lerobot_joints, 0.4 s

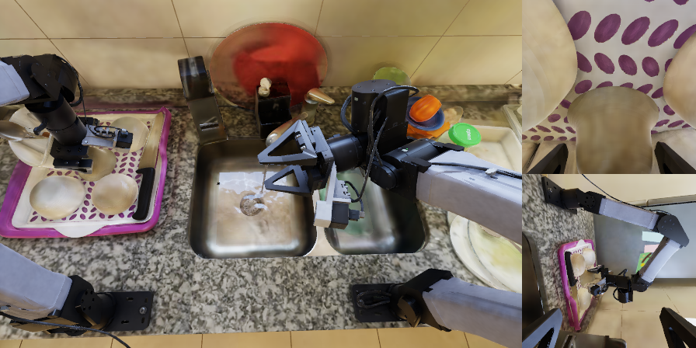R joints 24 80 43 5 -77 -117, 208 -34 370, -22 97 -11, 5 12 99, 92. L joints 9 110 79 -59 -11 92, 342 402 202, -3 21 -98, -99 -11 1, 80. Camera 51 -11 710, 42 -2 -91, -3 -100 1
{"right_j1.pos": 23.6, "right_j2.pos": 80.0, "right_j3.pos": 43.0, "right_j4.pos": 5.4, "right_j5.pos": -77.1, "right_j6.pos": -117.3, "right_grip.pos": 100, "left_j1.pos": 8.7, "left_j2.pos": 109.8, "left_j3.pos": 79.3, "left_j4.pos": -58.7, "left_j5.pos": -11.5, "left_j6.pos": 92.2, "left_grip.pos": 87}

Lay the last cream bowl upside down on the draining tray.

{"right_j1.pos": 23.6, "right_j2.pos": 80.0, "right_j3.pos": 43.0, "right_j4.pos": 5.4, "right_j5.pos": -77.1, "right_j6.pos": -117.3, "right_grip.pos": 100, "left_j1.pos": 6.8, "left_j2.pos": 107.4, "left_j3.pos": 95.1, "left_j4.pos": -77.5, "left_j5.pos": -11.4, "left_j6.pos": 89.8, "left_grip.pos": 98}
